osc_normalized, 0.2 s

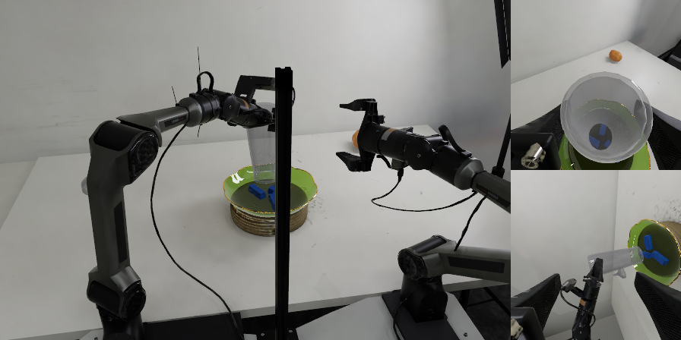R 236 -195 303, 90 39 -19, -24 8 -97, 100. L 401 -41 269, 67 -54 -51, -59 -80 6, 85. Camera -665 126 747, 86 -12 -50, -15 -99 -2

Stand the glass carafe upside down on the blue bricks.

[0.000, 0.000, 0.000, -0.004, -0.002, 0.000, -0.99, -0.003, -0.001, -0.061, 0.012, -0.007, -0.016, -0.36]
